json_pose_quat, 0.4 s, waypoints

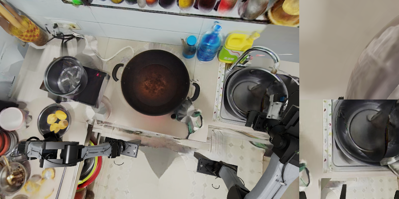R 279 -329 313, 50 -1 -87, 0 -100 1, 92. L -6 647 44, 33 13 -94, 79 51 35, 8. Camera 131 29 1042, 17 13 -98, 20 -97 -10
{"right": {"position": [0.279, -0.329, 0.313], "rotation": [0.004, 0.967, 0.000, 0.256], "gripper": 0.092}, "left": {"position": [-0.006, 0.647, 0.044], "rotation": [0.114, 0.477, 0.861, 0.137], "gripper": 0.008}}

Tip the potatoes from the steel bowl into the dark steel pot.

{"right": {"position": [0.280, -0.329, 0.313], "rotation": [0.004, 0.966, 0.000, 0.257]}, "left": {"position": [-0.003, 0.658, 0.135], "rotation": [0.072, 0.485, 0.842, 0.227], "gripper": 0.000}}
